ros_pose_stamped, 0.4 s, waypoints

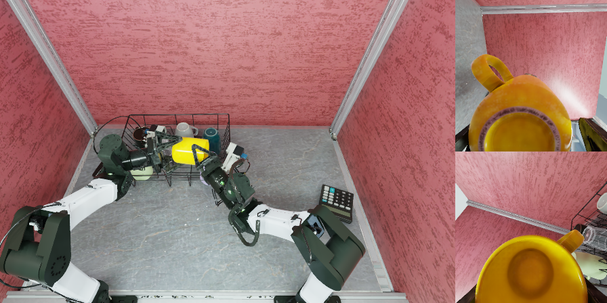R 368 25 287, 77 60 21, 32 -8 -94, 81. L 370 73 295, 22 -97 4, -4 3 100, 99. Camera -107 -58 879, 63 -1 -78, 0 -100 1
right_pose: {position: {x: 0.3678, y: 0.0246, z: 0.2866}, orientation: {x: -0.598, y: 0.199, z: -0.429, w: 0.647}}
right_gripper: {position: 0.0808}
left_pose: {position: {x: 0.3702, y: 0.0730, z: 0.2953}, orientation: {x: 0.690, y: 0.067, z: 0.093, w: 0.715}}
left_gripper: {position: 0.0987}

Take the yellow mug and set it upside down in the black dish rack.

right_pose: {position: {x: 0.3679, y: 0.0264, z: 0.2830}, orientation: {x: -0.602, y: 0.200, z: -0.424, w: 0.646}}
right_gripper: {position: 0.0403}
left_pose: {position: {x: 0.3809, y: 0.0694, z: 0.2870}, orientation: {x: 0.691, y: 0.080, z: 0.096, w: 0.712}}
left_gripper: {position: 0.0396}
